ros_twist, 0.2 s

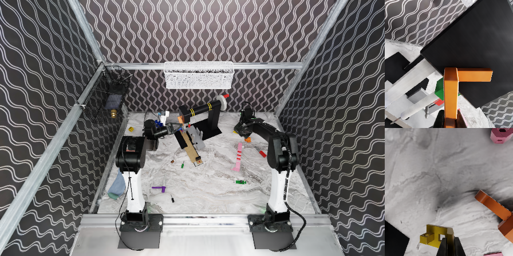R 520 -245 57, 46 1 -89, -62 -72 -33, 6. L 486 138 168, 43 -90 -2, -56 -28 78, 10. Camera -125 62 900, 63 0 -78, 0 -100 0

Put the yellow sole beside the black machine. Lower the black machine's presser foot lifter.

right_twist: {linear: {x: -0.094, y: 0.082, z: 0.009}, angular: {x: 0.01, y: 0.00, z: 0.00}}
right_gripper: {position: 0.000}
left_twist: {linear: {x: 0.011, y: 0.004, z: -0.011}, angular: {x: 0.18, y: -0.33, z: -0.03}}
left_gripper: {position: 0.000}
